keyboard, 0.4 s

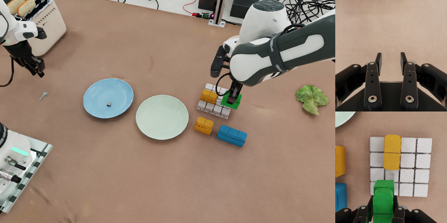R 237 633 474, 0 100 -2, 38 2 92, 32. L -537 661 620, 0 100 0, 94 0 -34, 35. Camera 719, 0 84 55, 100 0 0

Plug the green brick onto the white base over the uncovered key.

R> a5 f6 w2 x32 L> x1
